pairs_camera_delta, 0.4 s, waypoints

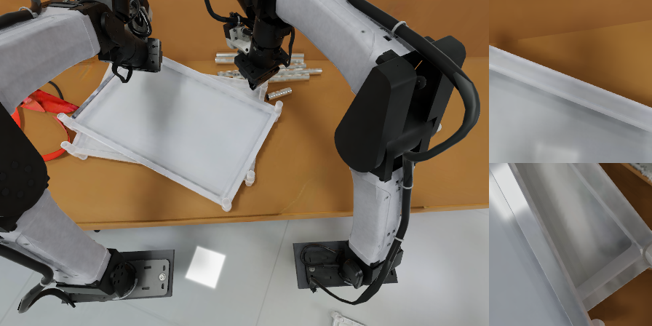R 26 -191 551, -12 26 96, 77 -58 25, 13. L -231 -253 571, 2 -21 98, 99 11 0, 26. Camera 567, 4 -36 -93

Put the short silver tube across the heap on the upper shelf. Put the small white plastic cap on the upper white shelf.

R: position x=-32 y=+42 z=-2 rotation rx=-1.1 ry=-1.9 rz=-7.8 grip=-13 | L: position x=-33 y=+27 z=-8 rotation rx=+1.2 ry=+2.8 rz=+4.5 grip=-26
